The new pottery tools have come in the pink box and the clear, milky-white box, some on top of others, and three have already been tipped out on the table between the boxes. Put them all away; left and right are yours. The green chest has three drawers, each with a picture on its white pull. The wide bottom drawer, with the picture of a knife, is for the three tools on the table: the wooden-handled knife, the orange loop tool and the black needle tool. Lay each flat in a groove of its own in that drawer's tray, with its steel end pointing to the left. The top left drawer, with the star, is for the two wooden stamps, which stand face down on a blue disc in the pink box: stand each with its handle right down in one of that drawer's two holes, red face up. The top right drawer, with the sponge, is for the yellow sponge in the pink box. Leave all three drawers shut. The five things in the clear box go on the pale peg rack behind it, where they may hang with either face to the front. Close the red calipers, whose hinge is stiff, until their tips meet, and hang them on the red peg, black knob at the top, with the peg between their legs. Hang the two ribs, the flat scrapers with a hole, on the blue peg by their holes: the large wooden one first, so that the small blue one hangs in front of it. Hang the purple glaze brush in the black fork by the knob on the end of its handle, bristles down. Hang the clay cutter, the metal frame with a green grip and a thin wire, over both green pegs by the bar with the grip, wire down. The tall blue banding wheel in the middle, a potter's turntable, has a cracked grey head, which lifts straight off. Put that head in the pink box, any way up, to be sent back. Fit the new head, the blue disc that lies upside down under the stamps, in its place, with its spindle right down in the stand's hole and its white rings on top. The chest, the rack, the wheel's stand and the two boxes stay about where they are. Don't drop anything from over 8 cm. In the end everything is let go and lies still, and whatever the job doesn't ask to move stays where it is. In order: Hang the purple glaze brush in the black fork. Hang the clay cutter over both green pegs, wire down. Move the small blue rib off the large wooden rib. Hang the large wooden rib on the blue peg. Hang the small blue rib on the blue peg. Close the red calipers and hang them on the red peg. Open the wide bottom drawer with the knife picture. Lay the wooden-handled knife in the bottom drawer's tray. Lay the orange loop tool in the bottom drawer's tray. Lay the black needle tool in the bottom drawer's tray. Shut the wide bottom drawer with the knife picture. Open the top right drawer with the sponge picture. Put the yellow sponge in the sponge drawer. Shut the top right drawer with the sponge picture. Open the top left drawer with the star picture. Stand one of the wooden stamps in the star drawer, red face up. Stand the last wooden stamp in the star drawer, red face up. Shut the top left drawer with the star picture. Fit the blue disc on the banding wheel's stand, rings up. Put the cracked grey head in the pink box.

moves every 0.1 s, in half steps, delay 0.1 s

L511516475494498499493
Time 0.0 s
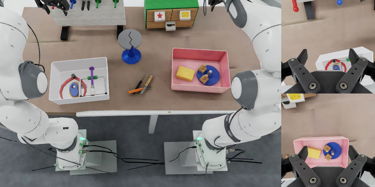C568 R597693435502600505599499490087e599645314 L396702441499600504599501487088e396648319

L522530453490496501493
L533544430484492500493
L533536432486492500500
L535534420486492500493
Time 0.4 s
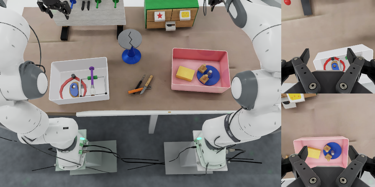C568 R597693435502600505599499490087e599645314 L398707437499600499599501488081e397647318

L538534412486490500493
L541538401484490500494
L538532414488490498500
L538534412488490498494
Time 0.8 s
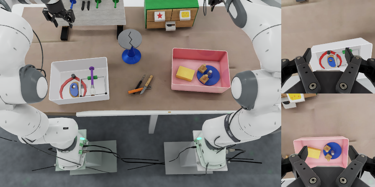C568 R597693435502600505599499490087e599645314 L402713428498600491600501491074e398647315

L540536408486490496493
L543542403484490496494
L539534416488490496500
L540534414488490498494
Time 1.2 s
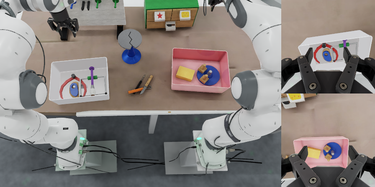C568 R597693435502600505599499490087e599645314 L407719418499599484600500495067e398646310

L542534411486490498493
L545538403484488498494
L539532418488490498500
L537534416488490498493
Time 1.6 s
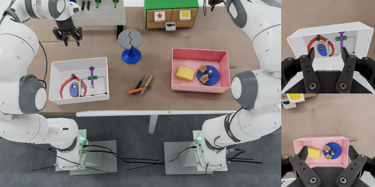C568 R597693435502600505599499490087e599645314 L411725408500597476600500498061e399645307

L540534412486490498493
L543538405484488498493
L537530418488490498500
L537532416488490498493
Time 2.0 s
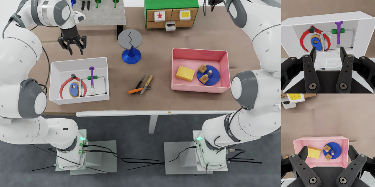C568 R597693435502600505599499490087e599645314 L416731399501595469600500502054e400645304

L540534412486490498494
L543536407486488498494
L537530418488490498500
L534526424490490499493
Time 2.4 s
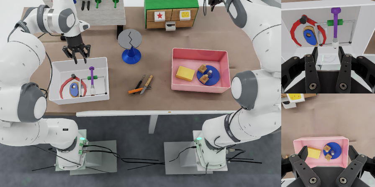C568 R597693435502600505599499490087e599645314 L421737389502592462600500505047e400645301

L529522433492490499493
L528518439492492499493
L525514445494492499500
L522510453496492499500
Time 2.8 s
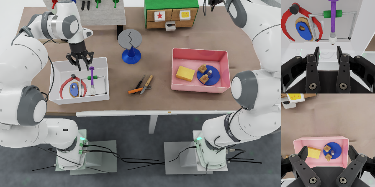C568 R597693435502600505599499490087e599645314 L424742382503590456600500508040e401645299

L520508456496494497500
L519506462498494498500
L519504464498494498500
L519504466498494500500
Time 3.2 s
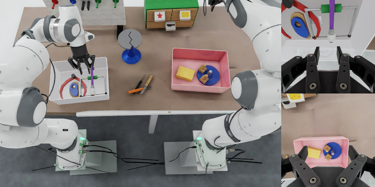C568 R597693435502600505599499490087e599645314 L426744378504589454600500509040e401645299

L519504466498494500500
L516502470
L514498474
L513496478
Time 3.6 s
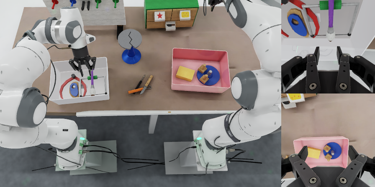C568 R597693435502600505599499490087e599645314 L427745376504588452600501510040e401645298

L513494479502494498500
L513494481502496498500
L511494481
L508494485
